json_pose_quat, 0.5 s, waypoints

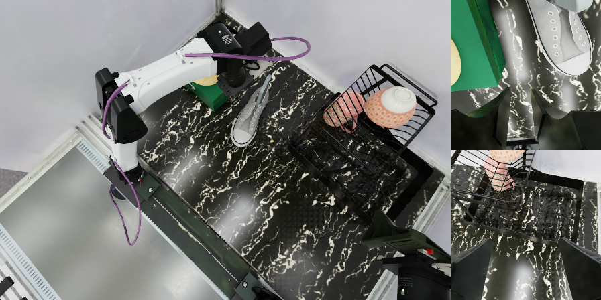R 335 -285 346, 92 19 -34, 20 -98 -2, 84. L 406 204 159, 28 -1 -96, -22 -97 -6, 24. Camera 149 -5 763, 18 16 -97, 67 -74 0
{"right": {"position": [0.335, -0.285, 0.346], "rotation": [0.065, -0.814, -0.077, -0.572], "gripper": 0.084}, "left": {"position": [0.406, 0.204, 0.159], "rotation": [0.014, -0.983, 0.115, -0.142], "gripper": 0.024}}

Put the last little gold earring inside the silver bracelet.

{"right": {"position": [0.335, -0.284, 0.346], "rotation": [0.065, -0.814, -0.078, -0.572]}, "left": {"position": [0.410, 0.023, 0.081], "rotation": [-0.046, -0.937, 0.143, -0.316], "gripper": 0.025}}
